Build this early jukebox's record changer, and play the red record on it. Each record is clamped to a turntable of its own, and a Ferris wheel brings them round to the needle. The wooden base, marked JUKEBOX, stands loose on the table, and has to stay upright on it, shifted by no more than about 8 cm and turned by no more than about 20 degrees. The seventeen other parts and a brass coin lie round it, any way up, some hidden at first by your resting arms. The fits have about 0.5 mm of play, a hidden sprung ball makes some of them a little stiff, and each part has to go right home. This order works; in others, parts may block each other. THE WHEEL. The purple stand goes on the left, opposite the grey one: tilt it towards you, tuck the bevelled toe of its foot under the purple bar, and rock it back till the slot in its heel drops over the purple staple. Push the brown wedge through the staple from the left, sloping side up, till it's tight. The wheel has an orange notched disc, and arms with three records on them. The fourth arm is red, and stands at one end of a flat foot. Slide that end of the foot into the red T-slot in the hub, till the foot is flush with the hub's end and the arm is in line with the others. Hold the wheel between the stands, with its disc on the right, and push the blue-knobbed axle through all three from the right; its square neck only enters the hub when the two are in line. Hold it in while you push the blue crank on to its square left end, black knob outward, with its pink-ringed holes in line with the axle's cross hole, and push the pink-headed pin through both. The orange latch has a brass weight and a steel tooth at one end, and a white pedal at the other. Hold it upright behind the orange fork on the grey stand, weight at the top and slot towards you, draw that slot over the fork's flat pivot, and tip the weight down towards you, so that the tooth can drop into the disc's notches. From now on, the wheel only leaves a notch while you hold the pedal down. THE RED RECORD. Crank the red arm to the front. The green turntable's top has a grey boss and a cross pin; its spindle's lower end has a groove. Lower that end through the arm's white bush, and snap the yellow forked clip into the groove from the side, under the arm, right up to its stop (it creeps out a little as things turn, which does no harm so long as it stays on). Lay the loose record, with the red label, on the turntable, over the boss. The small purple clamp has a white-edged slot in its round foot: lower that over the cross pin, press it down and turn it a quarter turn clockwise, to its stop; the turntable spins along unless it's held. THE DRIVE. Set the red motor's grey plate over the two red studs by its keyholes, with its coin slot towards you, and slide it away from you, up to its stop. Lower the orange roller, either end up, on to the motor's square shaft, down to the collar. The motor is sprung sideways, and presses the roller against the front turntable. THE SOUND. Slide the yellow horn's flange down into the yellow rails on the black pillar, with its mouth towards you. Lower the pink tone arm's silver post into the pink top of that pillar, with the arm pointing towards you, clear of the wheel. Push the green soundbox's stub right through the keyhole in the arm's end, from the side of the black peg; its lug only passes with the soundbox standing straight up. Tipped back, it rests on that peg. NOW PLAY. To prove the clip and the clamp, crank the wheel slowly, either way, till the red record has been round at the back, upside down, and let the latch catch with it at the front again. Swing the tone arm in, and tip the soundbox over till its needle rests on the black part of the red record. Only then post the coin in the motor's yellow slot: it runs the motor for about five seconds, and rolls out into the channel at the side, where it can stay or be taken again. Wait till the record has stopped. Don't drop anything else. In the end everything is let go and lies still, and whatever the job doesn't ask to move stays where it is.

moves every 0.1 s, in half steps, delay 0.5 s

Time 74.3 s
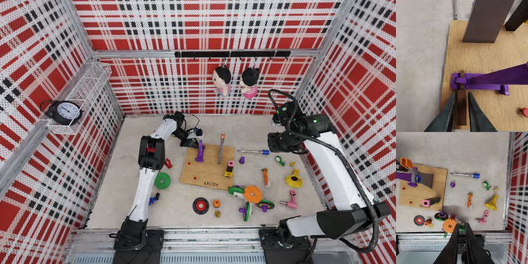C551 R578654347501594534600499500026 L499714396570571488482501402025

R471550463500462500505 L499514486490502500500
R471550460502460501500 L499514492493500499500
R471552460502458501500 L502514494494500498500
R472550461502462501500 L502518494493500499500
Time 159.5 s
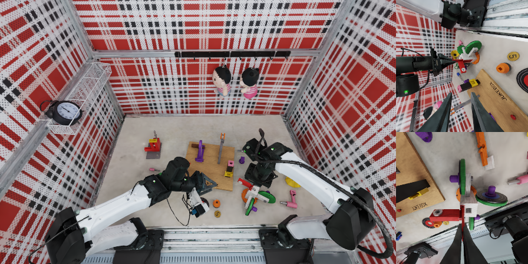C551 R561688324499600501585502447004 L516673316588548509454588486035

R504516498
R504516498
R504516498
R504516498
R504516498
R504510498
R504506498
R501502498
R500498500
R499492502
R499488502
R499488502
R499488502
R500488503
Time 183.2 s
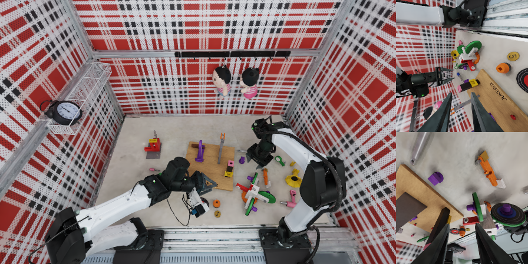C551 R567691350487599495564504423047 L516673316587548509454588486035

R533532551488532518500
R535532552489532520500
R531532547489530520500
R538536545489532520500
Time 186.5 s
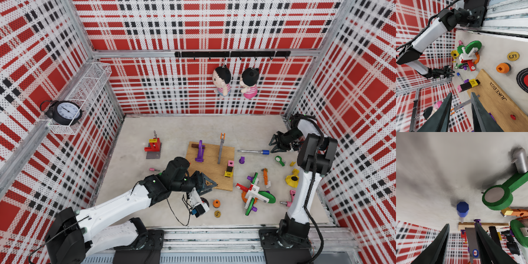C551 R603709386455589504489500401047 L516673316587548509454588486035

R487518503
R478532505
R474540507
R472544506
R475540508
R478536508
R484530507
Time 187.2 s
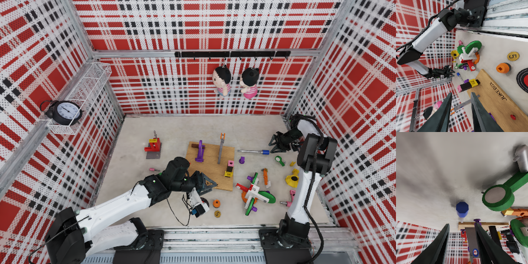C551 R603710386454589504489499401047 L516673316587548509454588486035

R485528506
R483528504
R483528502
R483530502
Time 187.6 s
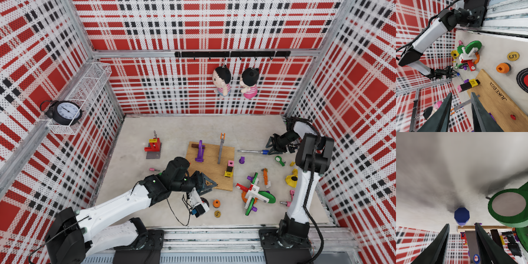C551 R600715386454589504489499401047 L516673316587548509454588486035

R486524501
R489518501
R489514501
R490512500
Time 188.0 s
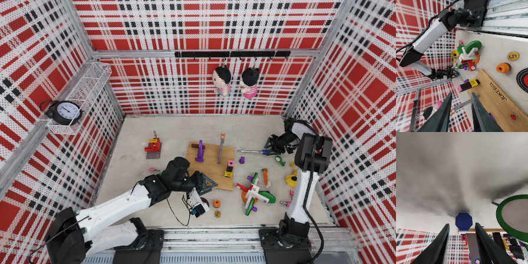C551 R599717387454589505489499401047 L516673316587548509454588486035

R488512498
R490512497
R491510498
R496506499
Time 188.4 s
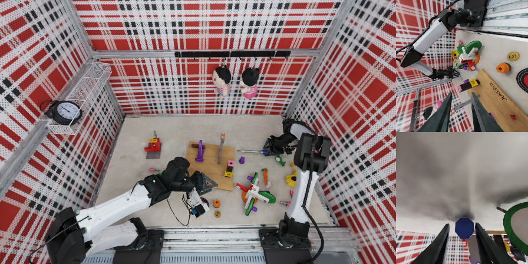C551 R598719387454589505489500401047 L516673316587548509454588486035

hold
hold
hold
R500500500500500500460
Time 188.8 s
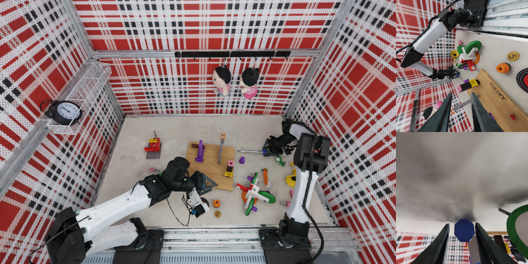C551 R597720387454589504489499401047 L516673316587548509454588486035

R500500500500500500460
R500500500500500500472
R500500500500500500475
R500500500500500500475
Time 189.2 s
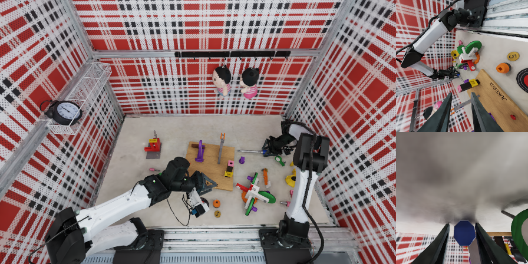C551 R597721387454589504489499401047 L516673316587548509454588486035

R500500500500500500475
hold
hold
hold
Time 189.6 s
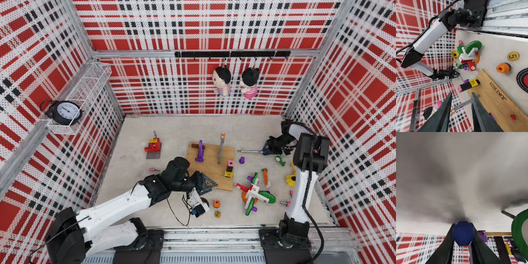C551 R597721387454589504489499401026 L516673316587548509454588486035

hold
R500496500 L505500497496494499527
R500492500 L511500496491488498527
R500484500 L521500497482476493514
R500476500 L528500497475466490500
R500468500 L531502500469458487500
R500460500 L531498507466452485500
R500448503501502498490 L532496511466448485500
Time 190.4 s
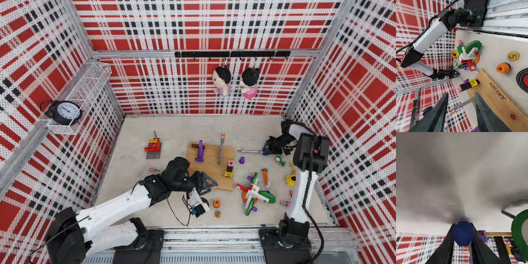C551 R597721387454589504489499401026 L516673316587548509454587485055

R498436506 L531498513464446484500
R490416502498508496490 L530498514464446484500
R481400498495510493490 L529496516466444482500
R469384487492514494490 L527494517467446483500
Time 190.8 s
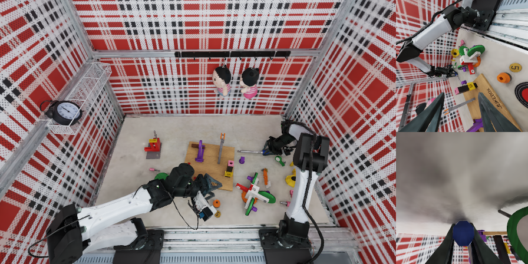C551 R596721386454589503489498401026 L520674313587546514459586471062

R463372479489514494490 L526490516470448483500
R467382478491514495490 L523480519476456482500
R461398465490510500490 L525470520480460481500
R453414451487508503490 L526466519481460479500
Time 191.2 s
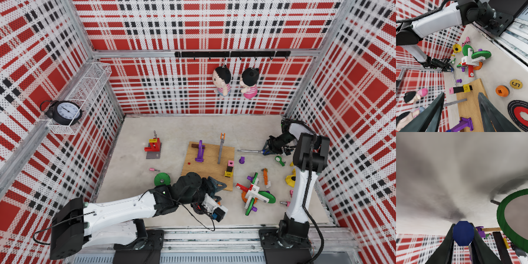C551 R595718386453588500487493401026 L525675312585546525471581450062

R445422441486506507490 L528470513481462479500
R435426434485502511490 L526474509480462481500
R429430431487502515490 L525476510480462481500
R429432431488502518490 L525476510480462481500
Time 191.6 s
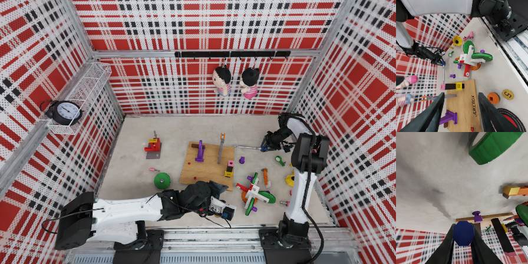C551 R589706384454589497482487402026 L528678311580549535484573434062

R448440450491502514490 L517480511486470486500
R469448472498502509490 L518484510480466486500
R487456487503504505490 L522486505477462487500
R495460491505504504490 L530488501471456484500
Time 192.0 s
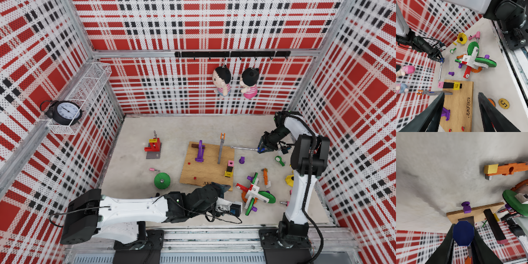C551 R581700376452587490481478404026 L532677311577548542498567426062

R496460492505502504490 L530492501469452485500
R497460495506502502490 L525494505469448485500
R498464493 L522496505467448486500
R498476496 L520500504467448486500
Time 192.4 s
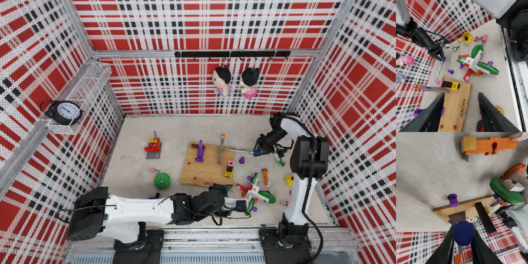C551 R573697370448584484483472406026 L535676311573548548512560421062

R500490497 L519502505467448486500
L519518508469448487500
R500504503 L521530512468448489500
R500504503 L522552521469446490500
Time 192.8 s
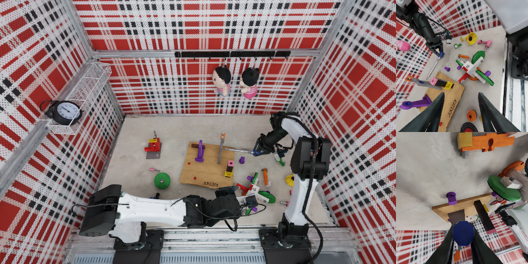C551 R573694370447583486482473405026 L542675309567551554531546417062

R502504504 L524564528469446490500
R502504504 L523568529474450491500
R500504503 L520560529476454491500
R500504503 L516546528481460492500
